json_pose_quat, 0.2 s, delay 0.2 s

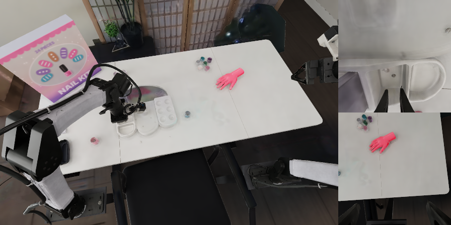R 269 -445 326, 49 0 -87, -2 -100 -1, 92. L 334 210 51, 1 1 -100, -100 -9 -1, 15. Camera 14 39 724, 43 -6 -90, -14 -99 0
{"right": {"position": [0.269, -0.445, 0.326], "rotation": [0.003, -0.967, 0.011, -0.253], "gripper": 0.092}, "left": {"position": [0.334, 0.210, 0.051], "rotation": [0.006, -0.738, 0.674, -0.002], "gripper": 0.015}}

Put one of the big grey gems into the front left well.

{"left": {"position": [0.337, 0.208, 0.035], "rotation": [0.007, -0.739, 0.674, 0.001], "gripper": 0.014}}
